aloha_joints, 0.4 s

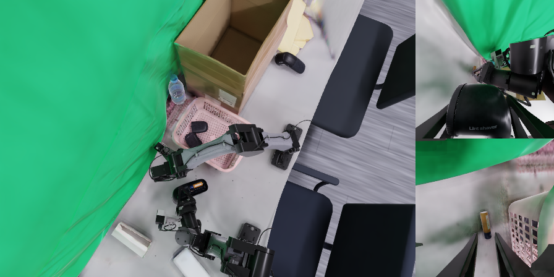R joints 41 135 110 -64 26 52, 388 18 27, 28 -32 -90, -22 -94 26, 31. L joints 9 85 11 55 53 -62, 306 148 104, 69 -69 -21, -1 -31 95, 76. Camera 171 189 1200, 12 -25 -96, -90 -44 0
[0.157, 1.490, 0.199, 0.961, 0.918, -1.074, 0.83, 0.724, 2.353, 1.912, -1.112, 0.452, 0.902, 0.34]

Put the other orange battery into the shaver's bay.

[0.157, 1.490, 0.199, 0.961, 0.918, -1.074, 0.38, 0.695, 2.307, 1.823, -0.983, 0.422, 0.860, 0.34]
